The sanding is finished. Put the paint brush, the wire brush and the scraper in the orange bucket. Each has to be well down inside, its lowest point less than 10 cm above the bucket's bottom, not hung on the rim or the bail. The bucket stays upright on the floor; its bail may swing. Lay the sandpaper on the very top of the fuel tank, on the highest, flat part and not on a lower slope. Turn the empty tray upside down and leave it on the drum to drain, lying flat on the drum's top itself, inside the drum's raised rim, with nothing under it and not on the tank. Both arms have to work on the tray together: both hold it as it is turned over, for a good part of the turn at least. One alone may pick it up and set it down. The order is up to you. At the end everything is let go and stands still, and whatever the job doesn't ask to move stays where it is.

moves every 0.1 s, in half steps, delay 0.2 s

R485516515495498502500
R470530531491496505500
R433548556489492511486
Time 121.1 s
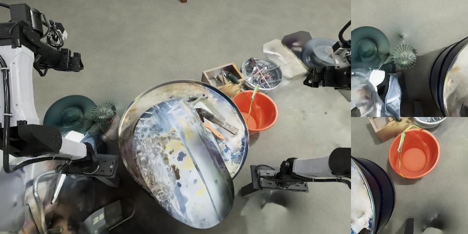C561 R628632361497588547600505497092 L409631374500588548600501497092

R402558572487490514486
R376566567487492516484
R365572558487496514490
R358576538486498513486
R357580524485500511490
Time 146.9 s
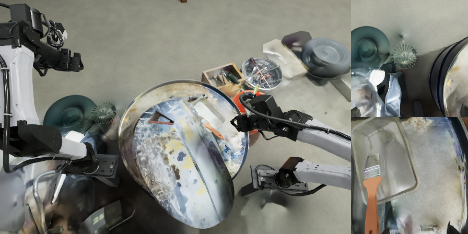C561 R566680346464581547590516541051 L409631374500588547600501497092

R452484471515486485500
R474480500514500493500
R485482509509504495500
R491488511506506496500
R492488510505504498500
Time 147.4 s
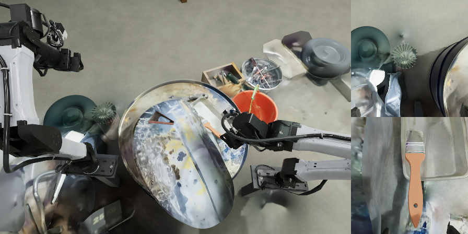C561 R555681333463582544580504560051 L409631374500588547600501497092

R490490509505504498500
R490490509
R491492507
R496494505
hold
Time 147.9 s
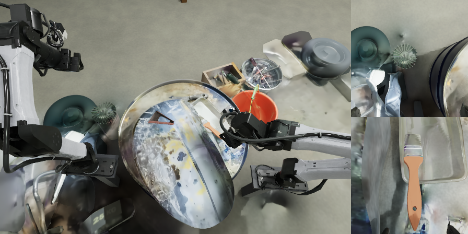C561 R554680334465582546580502559051 L409631374500588547600501497092

hold
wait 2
R502516501
R503532503503500499500
R498556514507500503500
R504586521509500499500
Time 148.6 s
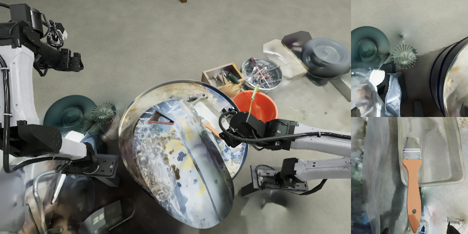C561 R553679335464581547581501558051 L409631374500588547600501497092

R514596519507500494500
R521592513504498491500
R524578510502498490500
R524570506500498489500
R524558504498500488500
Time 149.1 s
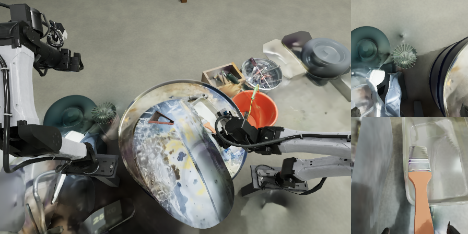C561 R548689339458574552581504559051 L409631374500588547600501497092

R526548500498500488500
R526536500499500491500
R526528500499500493500
R518518499500498494500
R507512499502496496500
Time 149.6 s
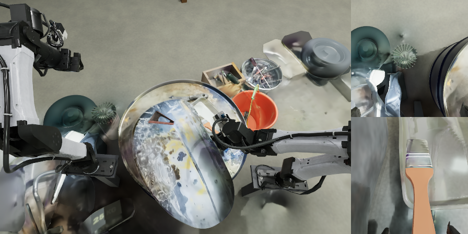C561 R548695339459575552581502559051 L409631374500588547600501497092

R507512499502496496492
R511512500502498496492
R513512501500498496484
R513512501500498496484
R513512501500498496484
R511512500500498496484
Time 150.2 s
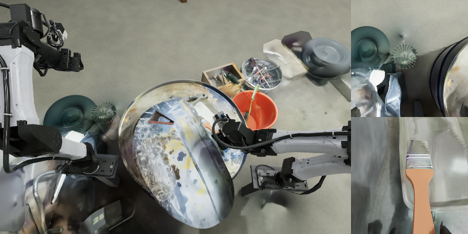C561 R548695340459575553581502559034 L409631374500588547600501497092

R512512498500498496484
R510512498499498497486
R510512498499500497492
R510512496497500497492
R502478496501500503492
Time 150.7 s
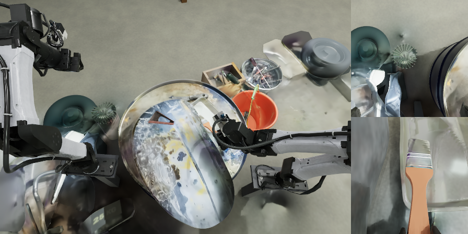C561 R548695340459574553580501560022 L409631374500588547600501497092

R493446497504498510490
R496404490504498510490
R490366487505498513490
R484376497503500512490
R481406505504502510490
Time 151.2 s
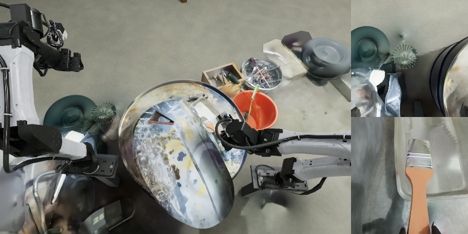C561 R552692338462577551580499560022 L409631374500588547600501497092

R486448503
R484462502501502507490
R478460506504502510490
R478460506504502510490
R478462506504502510490
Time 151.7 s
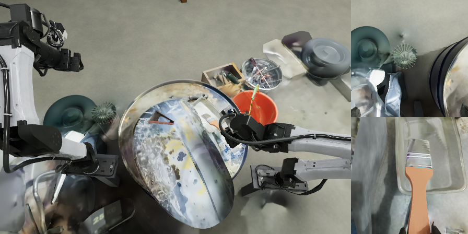C561 R553683337463578551580498561022 L409631374500588547600501497092

R478462506504502510490
R481470505504502510490
R490482502502502505490
R496490500
R497492501
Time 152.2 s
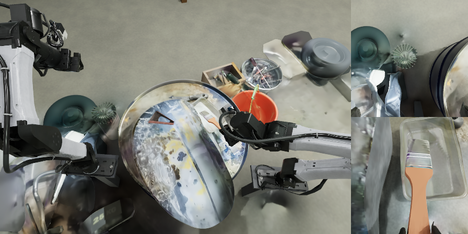C561 R551679338461576552580500560022 L409631374500588547600501497092

hold
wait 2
R521508511499504497490
R542514524497510497490
R579512549495516496490
R609516566492520494490
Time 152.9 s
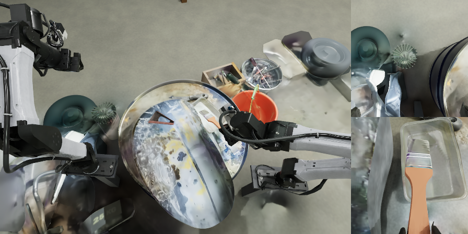C561 R551678339461575553581501559022 L409631374500588547600501497092

R624514576490520493490
R622512577490518493490
R619532574482516490490
R616542575478514491490
R613542578476514494490
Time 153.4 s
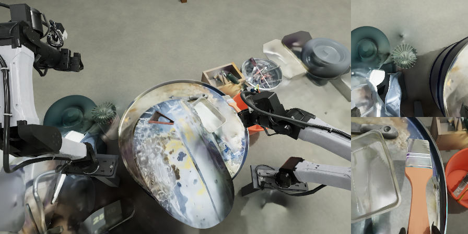C561 R575676357476577559593501536022 L409631374500588547600501497092

R610532579479516498490
R608524583485518500490
R610524585485520500490
R613526587485522500490
R617526588487524501490
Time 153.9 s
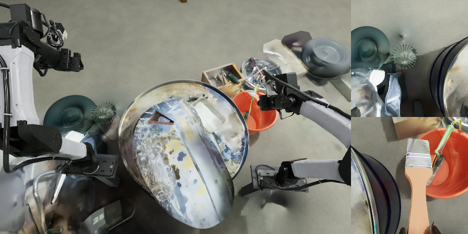C561 R603683375494585552599499513022 L409631374500588547600501497092

R619530587485526500490
R621534584484528502490
R613560576480526502490
R606584568475526503490
R572624539468518504490
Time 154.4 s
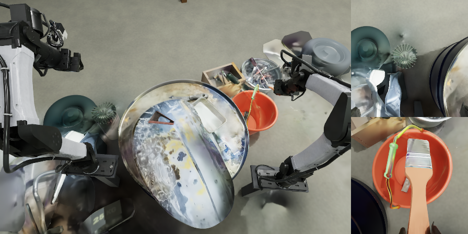C561 R628688395506590543599499490022 L409631374500588547600501497092

R548652516465512505490
R523666492462508508490
R513668486464506509490
R510666482468506508490
R510666482470506509490
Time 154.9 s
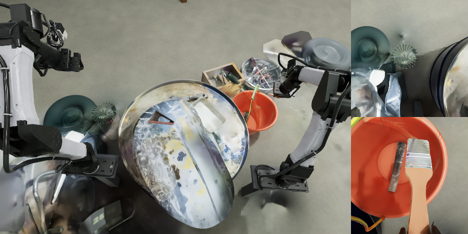C561 R639710403507597524598497481022 L409631374500588547600501497092

R509668484475506507490
R509668484480504507490
R507668479484504506490
R507668477487504505490
R506656476489504506490
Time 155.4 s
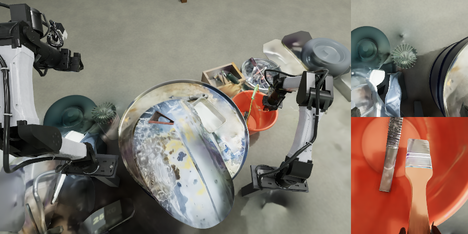C561 R639747401504600503598497480022 L409631374500588547600501497092

R506644474491504505490
R507616477494504504490
R507594479496504505490
R508566482497504503490
R507550483
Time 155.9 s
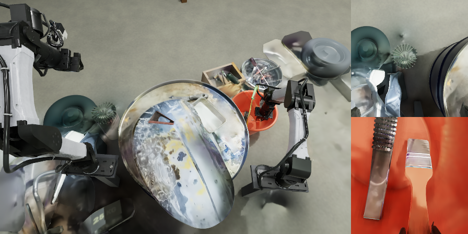C561 R639774400503600498598497480022 L409631374500588547600501497092

R507534483
R506526481
R505504498501502503490
R502486516506500502490
R503486514506500502523
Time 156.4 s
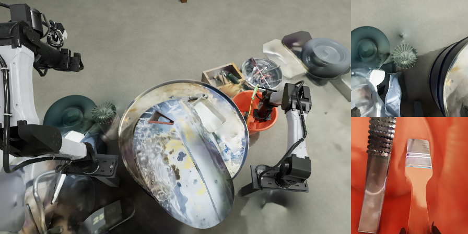C561 R639780400503600499598497480022 L409631374500588547600501497092

R504488510506500502523
R506490507504502502514
R506490507
R506490507
R506490507
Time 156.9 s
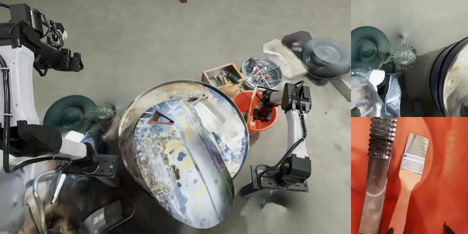C561 R639780401503600500598497480043 L409631374500588547600501497092

R506490507
R504490506
R501490507
R501494503
hold
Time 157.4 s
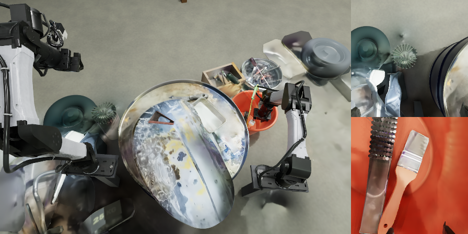C561 R639779402503600500598497480043 L409631374500588547600501497092

R499502493
R499504491
R499504493
R499504493
R499504493
R499504493
R500502496
hold
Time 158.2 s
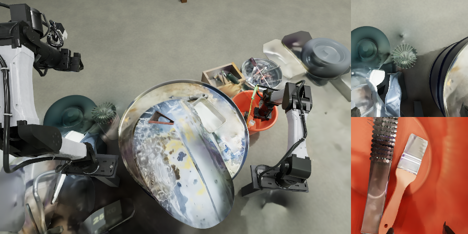C561 R640778402503600501598497479043 L409631374500588547600501497092

hold
R501466507502498501500
R503432514504498500500
R504386517507498499500
R504356517510500498500
R501342509510498498500
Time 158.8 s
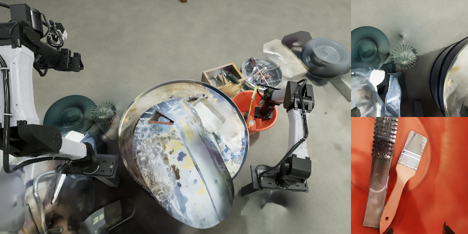C561 R640773402503600502598498479043 L409631374500588547600501497092

R500342500508498497500
R498346495510498498500
R498348495514498497500
R498348495519498495500
R499348493522498494500
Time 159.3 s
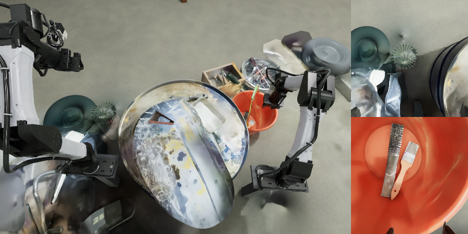C561 R640739404505599510598498479043 L409631374500588547600501497092

R497348492525496493500
R495350491529496493500
R466370477523474492500
R438388463516454492500
R413432448503432493500
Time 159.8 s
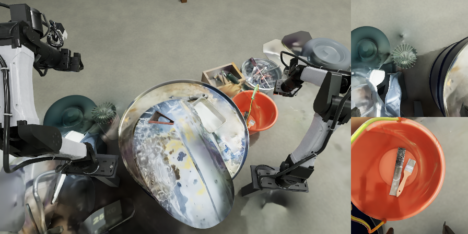C561 R640704403509595530598498480043 L409631374500588547600501497092

R392466442494418493500
R387488437488410493500
R388492436487408490500
R392488437490406492500
R391482439492406492500
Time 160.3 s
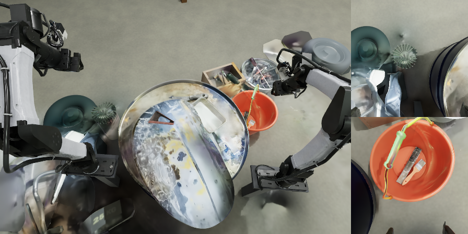C561 R624689392499594534598494519043 L409631374500588547600501497092

R394482438492406492500
R392482437492406492500
R393478440492406492500
R393474444495408491500
R394470449497408492500
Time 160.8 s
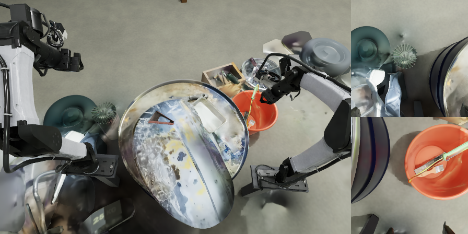C561 R604684378486596524572493569043 L409631374500588547600501497092

R394464453500408496500
R393472455495410496500
R394486453491410496500
R395488451491410496500
R397494450491410496500
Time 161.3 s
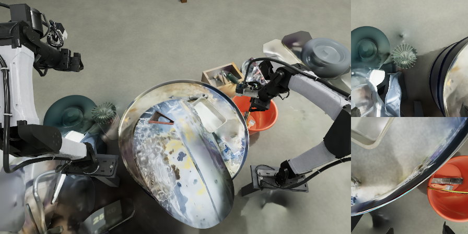C561 R584680364482598507523497597043 L409631374500588547600501497092

R406512450494410504500
R414530451495412511500
R428552454497416518495
R434570455499418523495
R454564465497434518500
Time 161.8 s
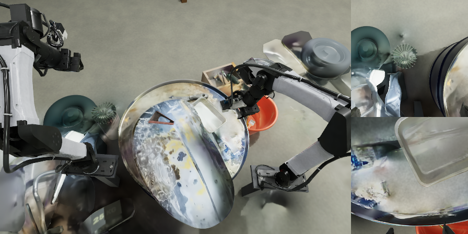C561 R567679353481598496469498595042 L409631374500588547600501497092

R464546476498448514500
R476528485496466509500
R483524484494478504500
R487522484491486501500
R491524485492490499500
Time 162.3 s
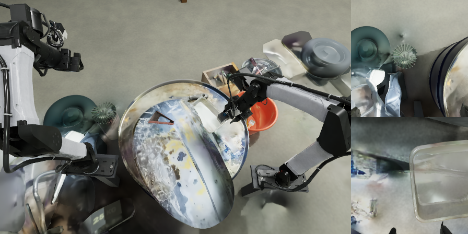C561 R560685351471596493442489580039 L409631374500588547600501497092

R490524487492490499500
R492524488490492498500
R491518490493494497500
R494510493
R497502497
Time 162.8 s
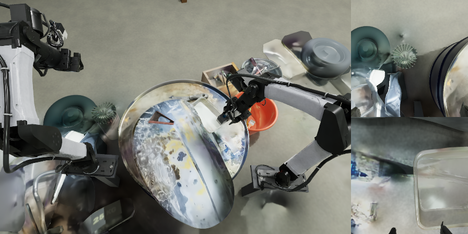C561 R559687350472595489438491578039 L409631374500588547600501497092

hold
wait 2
R496510500
R492520499
R484544496500498500500
R482564490
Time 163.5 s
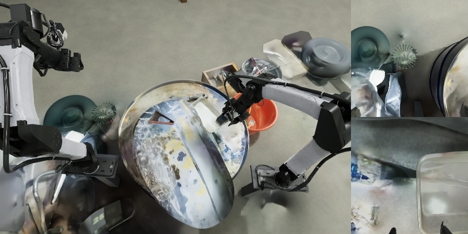C561 R558688349472595488437491577039 L409631374500588547600501497092

R484568487
R488560486
R493540491496504498500
R496528494496506498500
R500514496498506499500
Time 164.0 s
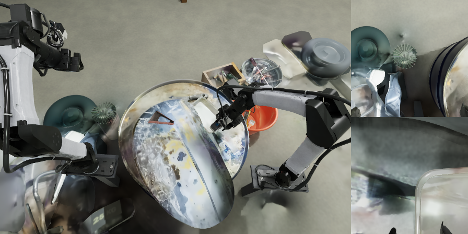C561 R554700348472595487434490575039 L409631374500588547600501497092

R499508497
R501504498
hold
R501502498500504500494
R501504498498504499494
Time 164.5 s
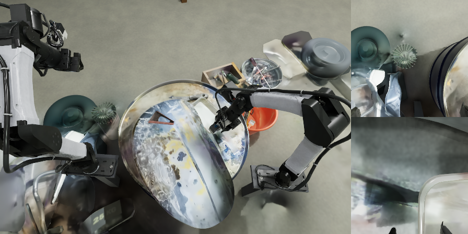C561 R554702348472595487435491575039 L409631374500588547600501497092

R501502498498504499488
R500500500500502500488
R500500500500502500488
R500500500500500500488
R500500500500500500489
